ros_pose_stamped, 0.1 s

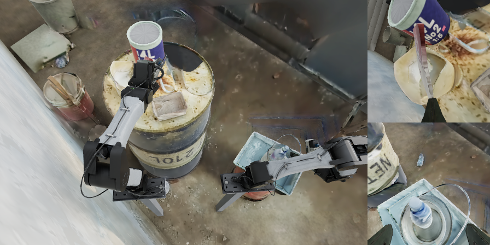R 152 -542 763, 80 18 -57, 20 -98 -2, 87. L 388 179 1091, 78 14 -61, -33 -74 -59, 1. Camera -198 48 1816, 46 -3 -89, -6 -100 -1
right_pose: {position: {x: 0.1524, y: -0.5418, z: 0.7627}, orientation: {x: -0.881, y: -0.085, z: -0.462, w: 0.057}}
right_gripper: {position: 0.0866}
left_pose: {position: {x: 0.3882, y: 0.1785, z: 1.0906}, orientation: {x: -0.849, y: 0.290, z: -0.385, w: 0.214}}
left_gripper: {position: 0.0014}

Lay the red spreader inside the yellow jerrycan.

right_pose: {position: {x: 0.1655, y: -0.5543, z: 0.7912}, orientation: {x: -0.882, y: -0.091, z: -0.458, w: 0.055}}
right_gripper: {position: 0.0922}
left_pose: {position: {x: 0.4067, y: 0.1994, z: 1.1162}, orientation: {x: -0.892, y: 0.208, z: -0.380, w: 0.134}}
left_gripper: {position: 0.0000}
